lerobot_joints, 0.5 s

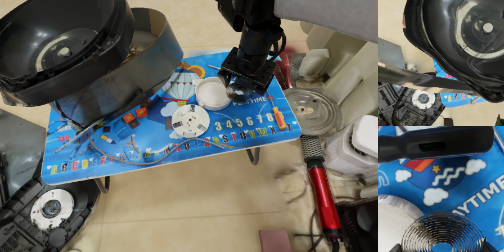R joints 27 135 116 -70 4 56, 422 -110 51, 5 -4 -100, -49 -87 0, 66. L joints 12 78 98 -84 6 10, 279 353 313, 46 0 -89, 0 -100 1, 92. Camera 105 2 453, 46 3 -89, 3 -100 -2
{"right_j1.pos": 26.7, "right_j2.pos": 135.1, "right_j3.pos": 116.3, "right_j4.pos": -69.6, "right_j5.pos": 3.9, "right_j6.pos": 56.1, "right_grip.pos": 71, "left_j1.pos": 11.9, "left_j2.pos": 78.1, "left_j3.pos": 98.3, "left_j4.pos": -83.8, "left_j5.pos": 5.9, "left_j6.pos": 10.5, "left_grip.pos": 100}

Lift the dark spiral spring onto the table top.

{"right_j1.pos": 24.0, "right_j2.pos": 134.6, "right_j3.pos": 108.5, "right_j4.pos": -63.4, "right_j5.pos": 6.1, "right_j6.pos": 72.0, "right_grip.pos": 69, "left_j1.pos": 11.9, "left_j2.pos": 78.1, "left_j3.pos": 98.3, "left_j4.pos": -83.8, "left_j5.pos": 5.9, "left_j6.pos": 10.5, "left_grip.pos": 100}
